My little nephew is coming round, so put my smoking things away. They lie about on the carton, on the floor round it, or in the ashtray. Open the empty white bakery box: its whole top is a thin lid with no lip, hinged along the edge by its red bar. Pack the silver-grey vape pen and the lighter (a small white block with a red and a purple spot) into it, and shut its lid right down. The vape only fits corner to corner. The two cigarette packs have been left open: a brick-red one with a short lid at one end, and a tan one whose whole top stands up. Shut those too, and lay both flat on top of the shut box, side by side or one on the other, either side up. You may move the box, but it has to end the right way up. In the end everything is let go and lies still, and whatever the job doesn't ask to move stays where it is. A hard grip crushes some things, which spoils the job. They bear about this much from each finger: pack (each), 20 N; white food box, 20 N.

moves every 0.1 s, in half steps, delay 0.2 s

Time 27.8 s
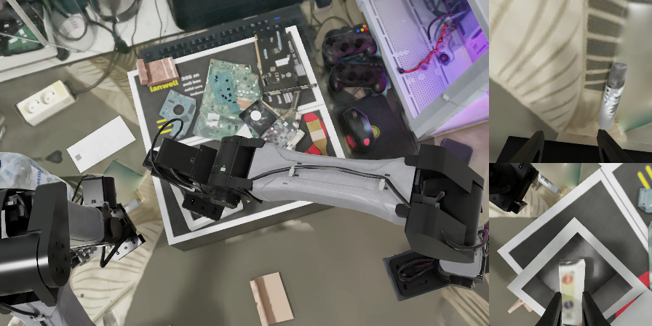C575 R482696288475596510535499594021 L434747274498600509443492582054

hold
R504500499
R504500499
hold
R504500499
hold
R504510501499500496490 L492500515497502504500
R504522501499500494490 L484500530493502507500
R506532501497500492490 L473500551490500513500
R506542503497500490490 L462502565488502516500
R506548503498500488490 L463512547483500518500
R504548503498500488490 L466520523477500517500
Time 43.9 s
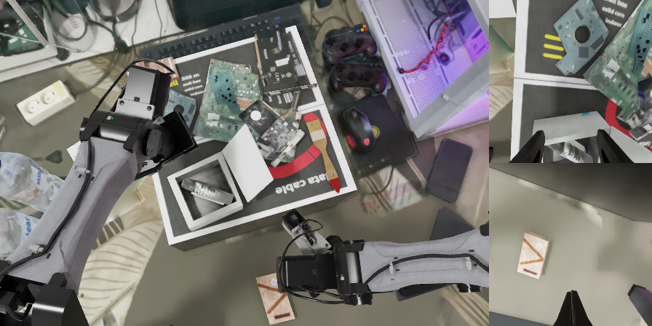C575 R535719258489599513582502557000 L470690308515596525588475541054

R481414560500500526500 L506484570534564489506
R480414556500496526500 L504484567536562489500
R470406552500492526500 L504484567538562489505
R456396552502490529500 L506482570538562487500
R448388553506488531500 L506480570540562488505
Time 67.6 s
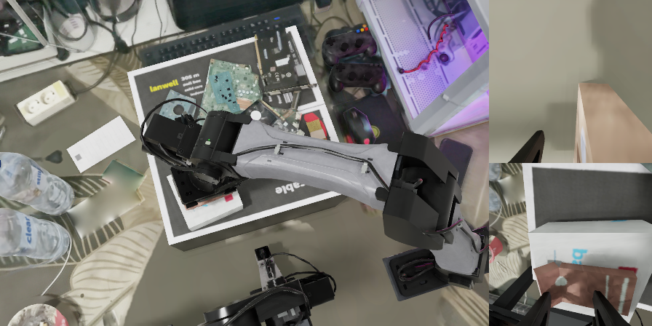C575 R481695287480598492590522537044 L519761237499600500595501530054

R514508502
R512508500499502496510
R514508502499502496510
R516508502499502494506
R520510503499502492500
R520510503499502492500
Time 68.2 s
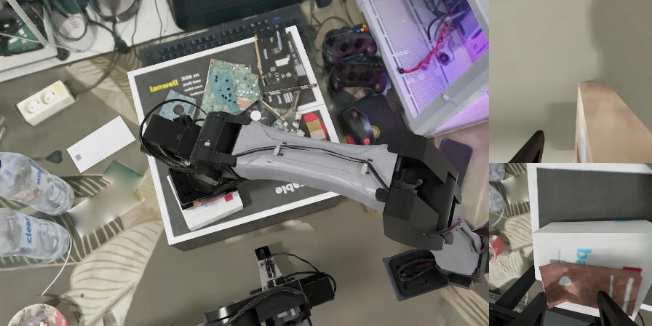C575 R480694286479597492590523537053 L519761237499600500595501530054

R520510503499502492500
R520510503499502492509
R520510503499502492508
R523512505499502492505
R525512506497502490500
R525512506497502490500
R525512506497502490500
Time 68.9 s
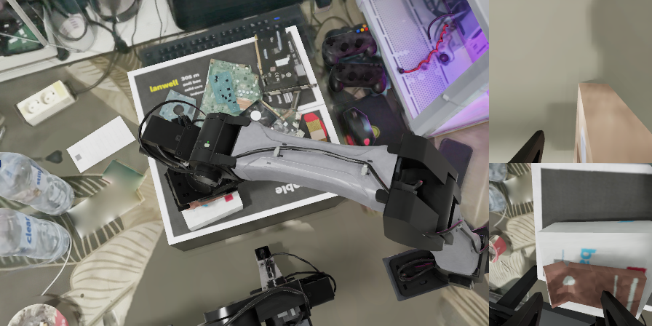C575 R479694286478597492590524537061 L519761237499600500595501530054

R525512506497502490500
R525512506499502490500
R525498506499504490500
R525484506497504490500
R524480503498518486495
R522476501498534484495
R512474498498546484494
R507472493500554486494
R503472496502556486494
R499470494502558488494
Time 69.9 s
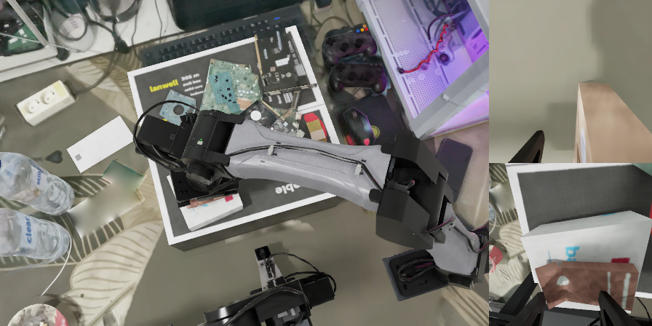C575 R481694287487599494597514520053 L519761237499600500595501530054

R495466493501558490494 L500486500
R491464491503560492494 L500472500
R492462489503560494494 L500450500
R490458488503560496494 L502426500
R490458488502544500494 L508408503
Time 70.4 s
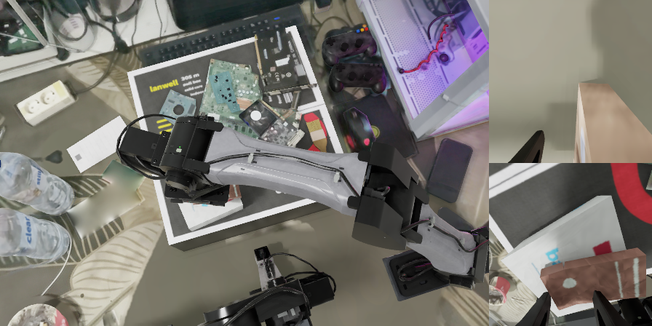C575 R482695286498600499599501490043 L518761237498600500595502530054

R491460493501526506494 L508402503
R491462493499514508500 L500412500
R489462492499508510500 L490424497
R485462494498504512500 L487436494
R483462493500502514500 L487454494
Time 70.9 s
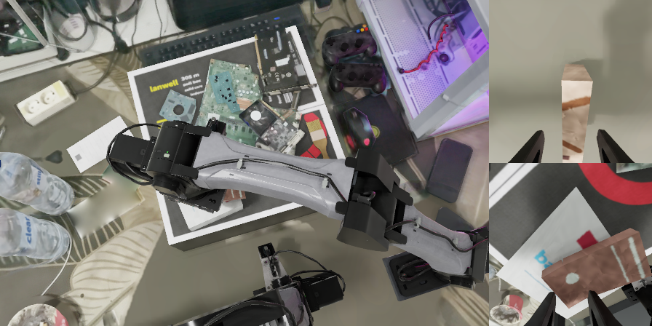C575 R482695285505600501595495469034 L521747238500600501595500530054

R482464495500500514500 L490458497
R485468494500500514500 L492460497
R484470496500500512500 L496458497
R484470496500500512500 L500458500
R486472498498500512500 L500460500
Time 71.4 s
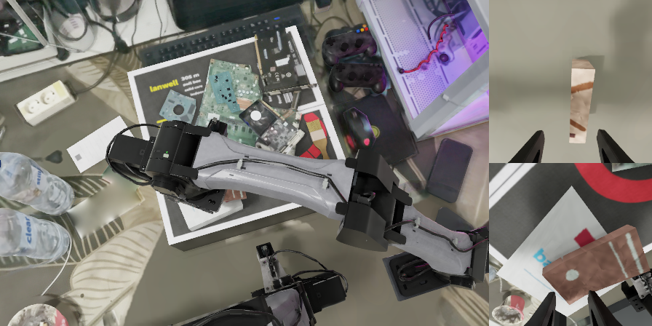C575 R482694285505600501595495468034 L519741237497600500595503530054

R488476498499500510500 L500460500
R490484499499500508500 L502460500
R492496501 L502464500
R496504501 L504472501
R498506502 L504476501
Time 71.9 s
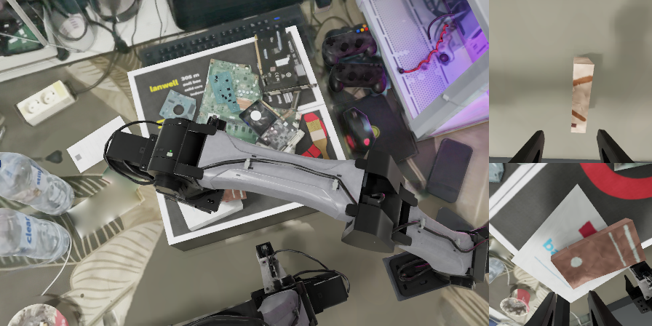C575 R481689285500600501595500468034 L519737237496600500595503530054

R500506500 L506478501
R502506502 L506478501
R502506500 L506478501501500494500
R504506501 L506482501
R504506501 L500490500
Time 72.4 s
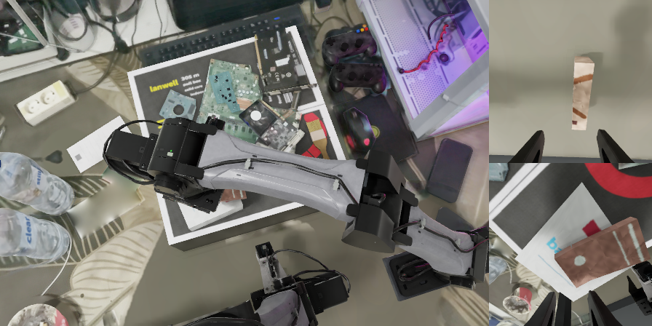C575 R480689285499600501595501468034 L519735237498600500595502530054

R504506501 L496498499
R504506501 L494502499
R504506499
R504506499
R502504498
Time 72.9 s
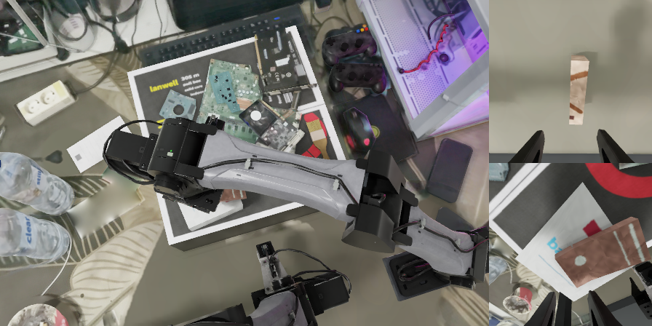C575 R480689285499600501595501468034 L519734237498600500595501531054

hold
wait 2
R520500505 L500520500499500504505
R541500508500504500500 L500538502497500508505
R563496511500508500500 L502560502496500514509
R564482519501510506500 L504576503493500517506
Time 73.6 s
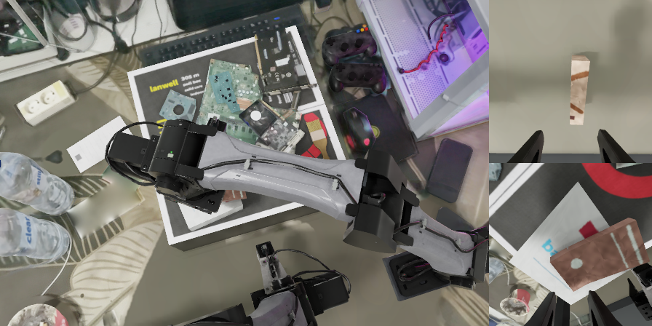C575 R484692284503600500595497468034 L519735237498600500595502531058

R562480529503512508500 L510574503496500514505
R562486529503514508500 L510564503496500512500
R563492525501512506500 L502554502497500510500
R566496522501512504500 L498550502497500510500
R562504521501512504500 L488536496497500510500
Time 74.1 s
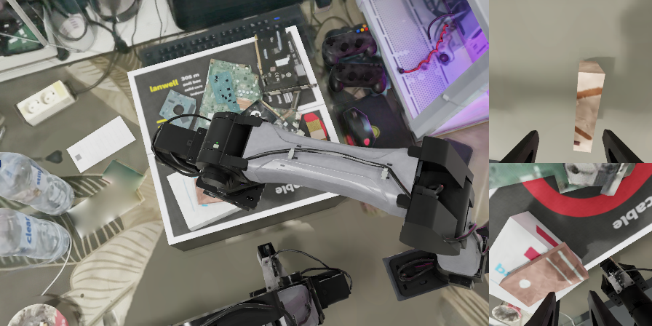C575 R500690287503600499592496461034 L518746237488599497595512530065

R558512518501510504500 L484526496497500508500
R536526515501508504500 L480518495497500508500
R514538512501504504500 L471518492497500508500
R497538510 L463518491497500510500
R491534507 L457516488496500512500
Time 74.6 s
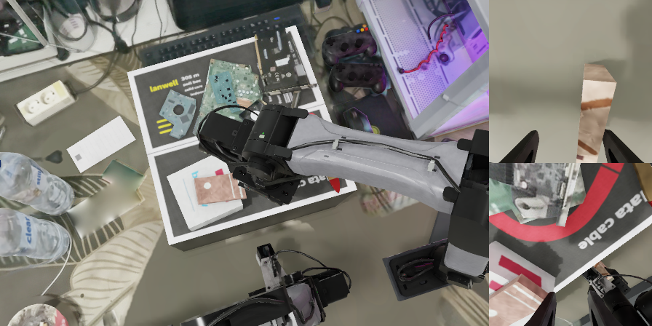C575 R512693289504600498589496455034 L517748237486599496594515530065

R493522507 L467512491497500508500
R495516505 L471510494497498508500
R499514504 L478508497
R501512504 L490506501
R504512503 L492506501
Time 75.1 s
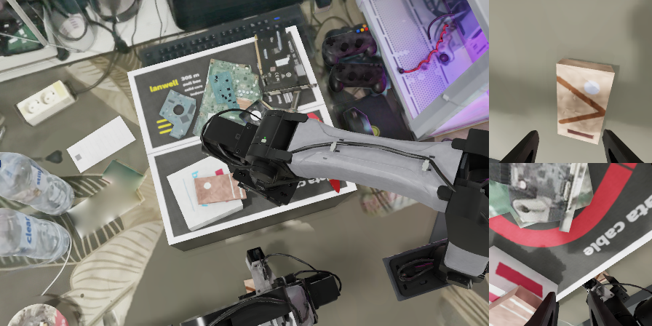C575 R511696290500600500589500455034 L510749234480598494593520530065

R506512503 L492506501
R506512503 L495504503503500492507
R506512503 L497502504507502483507
R494508499500498498500 L507500507510504471512
R482506497500496500500 L532494515514506460508
R472506496502494502500 L549494521517506452512
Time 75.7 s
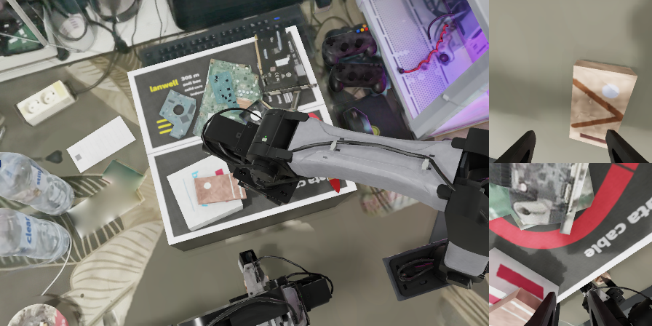C575 R511697290500600500589500454034 L505750233481598494593520530075

R462500497501494504500 L553494524520506448509
R454494497503494507500 L551496522516506458505
R450490495503492508500 L551494522512504469500
R455492491503492508500 L553494522509502477500
R457492492503492507500 L544494518507502481500
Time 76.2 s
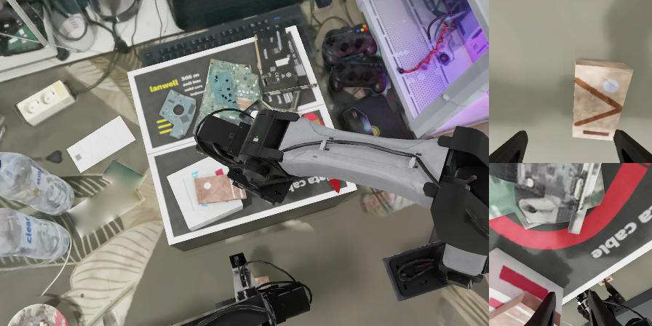C575 R507698290500600500590500456034 L506749233499600500596501528087

R464494495503494505500 L538494516506502485500
R470494496501494504500 L534494515506502487500
R482478495503496508500 L529494512506502489500
R486460496504498513500 L523496511503500492500
R479446495506498515500 L515496508503500494500
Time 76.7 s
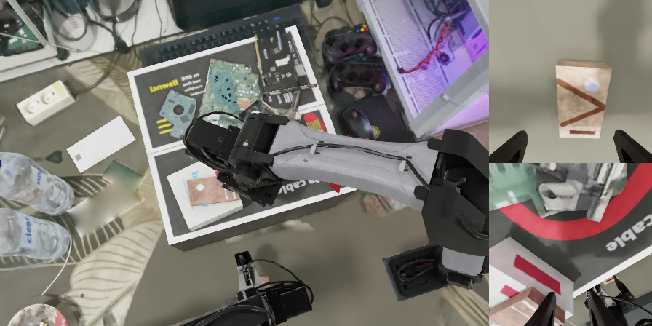C575 R504698290498600501590502457034 L509749234504600502596496527087

R471432494508500517500 L509498505
R447434490504504513500 L508498503
R423442485503508508500 L506498503
R422460481500512500500 L504498503
R445498474494512487500
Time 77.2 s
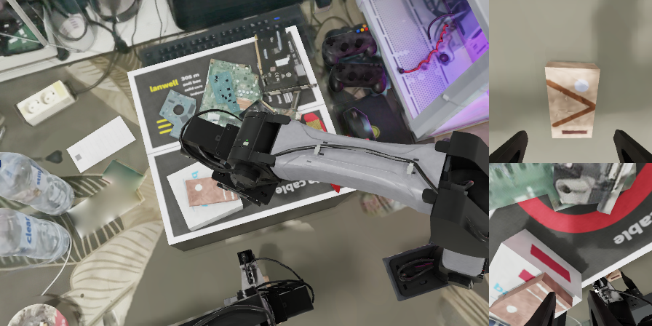C575 R498692290492600503590509457034 L511749235507600503596493527087

R471516474493512479500
R493508479494510483500
R495498481496510485500
R494492483496508487500
R486496484497508490500
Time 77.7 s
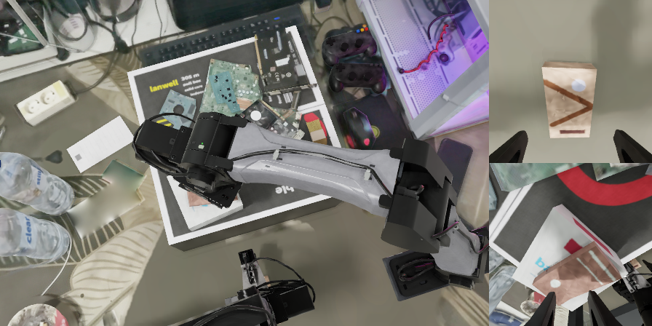C575 R486690288493600502588507453034 L511748235507600503596492527087

R493502481496506487500
R497504479496506487500
R497502481495506489500
R497500481497506490500
R499500482497506490500
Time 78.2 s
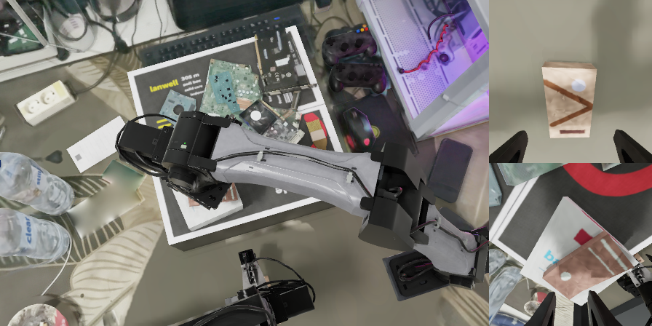C575 R481690287495600501587505451034 L511748235507600503596492527087

R503500482497504490500
R508502483497504490500
R512502486497502492500
R510502487497502492500
R508502487497502493500
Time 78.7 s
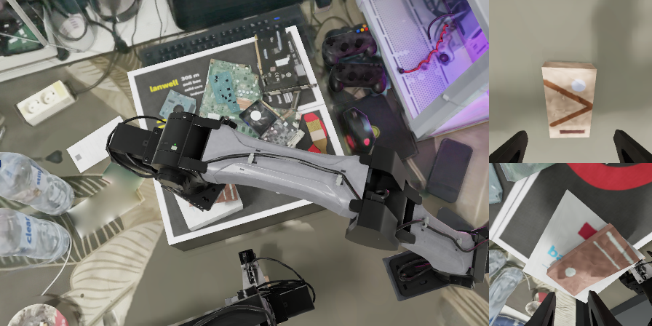C575 R480689287496600501586504449034 L511748235507600503596492527087

R508502487499502494500
R508502489
R505502491
R503502494
hold
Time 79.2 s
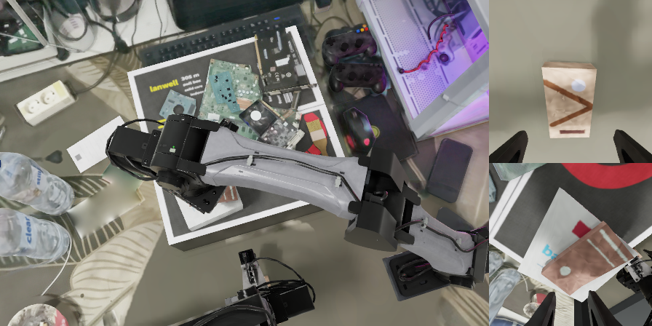C575 R481689286499600500586501449034 L511748235507600503596492527087

hold
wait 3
R498510502500500498500 L500512500500500502500
R496518501 L500522500497500504500
R494526501499500496500 L500532500497500508500
R494526501 L490546497496500512500
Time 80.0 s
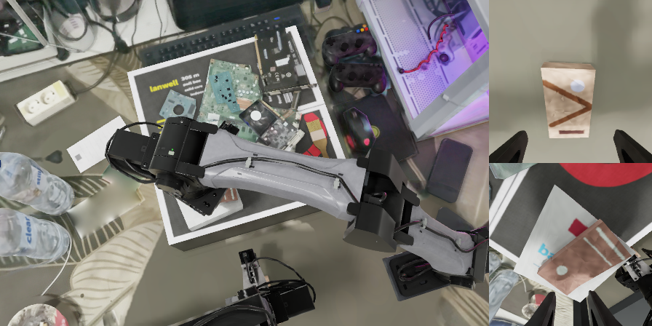C575 R481690285500600500586500448034 L512748236508600504596491527087

R492526501499500496500 L477556493494500515500
R492522499 L471558490493500517500
R490522499 L475554492494500515500
R494522497499500496500 L479554493494500513500
R494522497 L475550492494500513500
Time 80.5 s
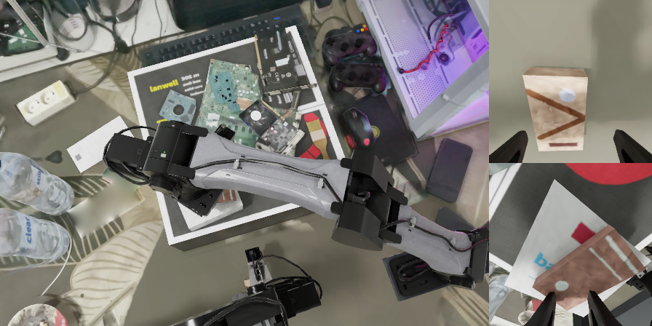C575 R480695285503600499585497448034 L515754237506600503596494527087

R494522497 L473550492494500513500
R494522497 L471540490494500513500
R494522497 L473538490494500511500
R494522497 L469538490497500510495
R494522497 L471538490497500508495
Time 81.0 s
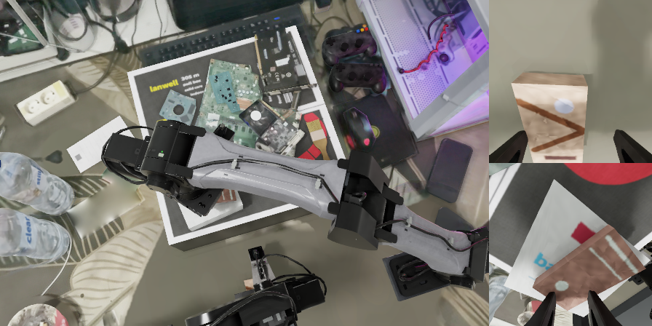C575 R480695285504600499585496448034 L515756237502600502596497527087

R494520497 L473538490497500508494
R494520497 L473536490497500508494
R494520497 L473536490497500508494
R494520497 L475536490497500506494
R494520497 L477536493497500506494
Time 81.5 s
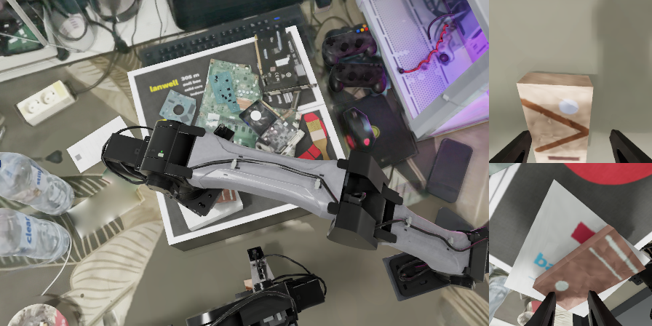C575 R480695285504600499585496448034 L514757237501600501596499527078

R494520497 L479536493497500504494
R494520497 L481536493497500504494
R496520497 L483534493498500502494
R494520497 L485534494498500502494
R494520497 L487534494498500502494
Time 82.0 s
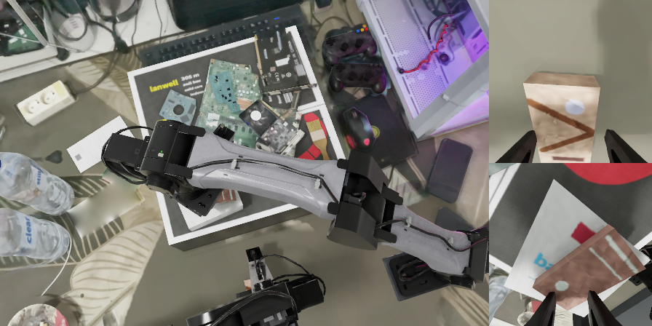C575 R480695285504600499585496448034 L513757236499600501596501527067

R494520497 L489534494498500500494
R494520497 L490534497498500500494
R496520497 L492534497500500498494
R496520497 L494534497500500498494
R496520497 L496534497
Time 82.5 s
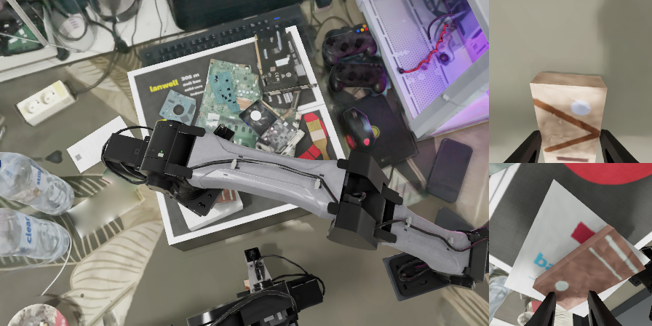C575 R480695285504600499585496448034 L512757236497600500596503526059

R494520497 L496534497
R494520497 L496534497
R496520497 L496534497500500498507
R496520497 L496534497
R494498497501498504500 L496534497
R494476497503498510500 L496534497
R511462510504488513500 L496534497
R525448520506478517500 L496534497
R547448535508466515500 L496534497
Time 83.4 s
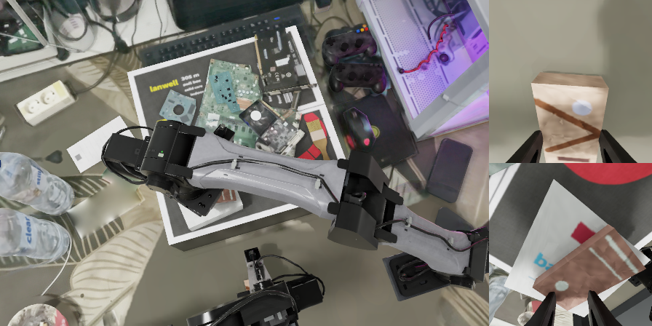C575 R480695285503600499585497448034 L512757236497600500596503526057

R566448546508456511500 L496534497
R572446561510452512500 L496534497
R569444570514448514500 L496534497
R565444570516446516500 L496534497
R561442569518444519500 L496534497
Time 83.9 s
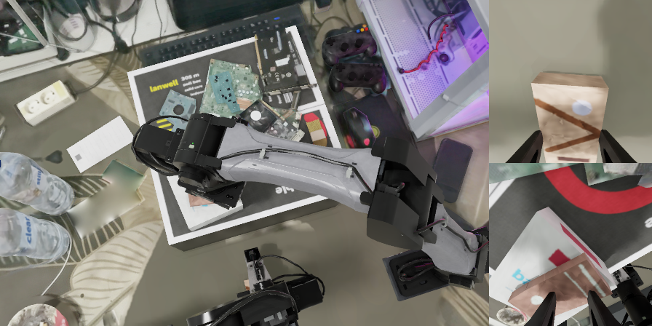C575 R491695288503600499594497465034 L512757236497600500596503526057

R559440571521442519500 L496534497
R556438573523442520500 L496534497
R556438573523440520500 L496534497
R558440573523440520500 L496534497
R560442571526440518500 L496516497
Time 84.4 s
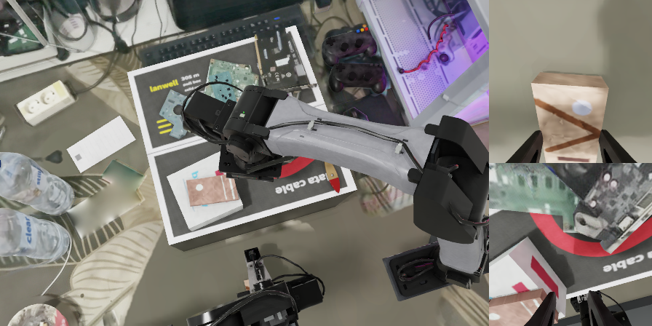C575 R507694299500600500600500496034 L512757236497600500596503526057

R560444571526442516500 L496500497
R559444569526442516500 L496476497
R560446571528440514500 L496454497
R563448570529440512500 L494448497
R563448570529440512500 L479460491
